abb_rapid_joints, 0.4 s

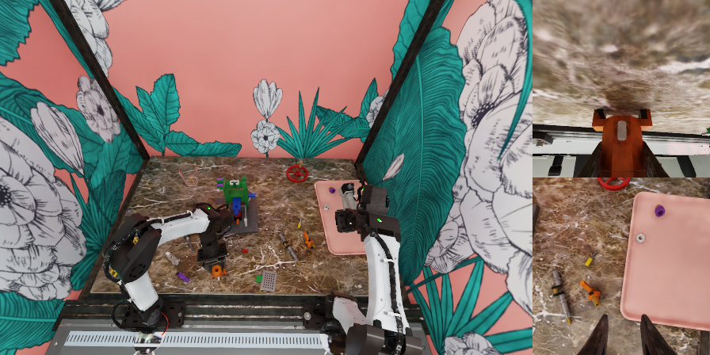R joints -12 61 64 -60 -12 -19, 266 -327 221, 57 10 -82, 17 -99 0, 29. L joints -39 103 61 -67 24 -51, 138 107 40, -48 -14 -86, 28 -96 0, 34. Camera -122 -60 910, 63 -1 -78, 1 -100 2
T_ROB_R: MoveAbsJ [-12.2,61.1,64.5,-60.2,-12.5,-18.7], vmax, fine, tool0;
T_ROB_R: g_MoveTo 29.1;
T_ROB_L: MoveAbsJ [-38.7,102.6,61.4,-66.9,23.9,-51.0], vmax, fine, tool0;
T_ROB_L: g_MoveTo 33.8;

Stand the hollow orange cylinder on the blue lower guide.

T_ROB_R: g_MoveTo 29.7;
T_ROB_L: MoveAbsJ [-38.8,99.9,64.6,-73.1,23.9,-51.0], vmax, fine, tool0;
T_ROB_L: g_MoveTo 0.0;
